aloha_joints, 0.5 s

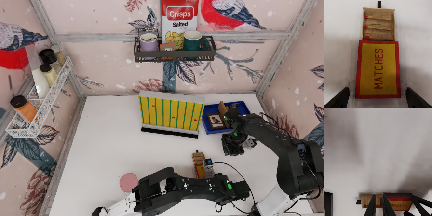R joints 11 96 66 -59 -4 93, 287 -240 79, -1 8 -100, -99 -14 0, 12. L joints -80 135 103 -54 -36 -86, 177 -134 27, 59 5 -81, 12 -99 3, 84. Camera -121 64 888, 65 0 -76, -2 -100 -1
[-1.398, 2.361, 1.800, -0.941, -0.629, -1.506, 0.87, 0.187, 1.678, 1.157, -1.035, -0.064, 1.615, 0.12]

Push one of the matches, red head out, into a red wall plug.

[-1.301, 1.775, 1.022, -0.241, -0.674, -0.825, 0.63, 0.354, 1.737, 1.189, -1.001, -0.074, 1.782, 0.11]
